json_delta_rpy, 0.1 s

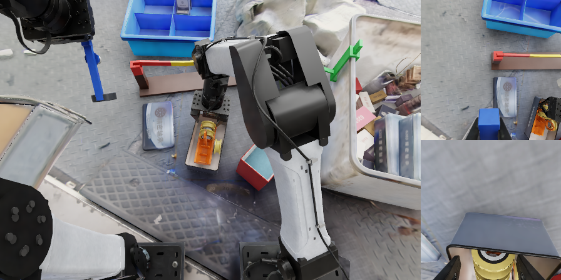R 375 10 54, -13 13 -98, -16 -98 -11, 57. L 410 243 342, 49 5 -87, 12 -99 1, 16. Camera 56 4 659, 39 0 -92, -1 -100 0

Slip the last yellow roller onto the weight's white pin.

{"right": {"position": {"x": 0.4, "y": -0.4, "z": 0.3}, "grip": 0.59}, "left": {"grip": 0.00}}
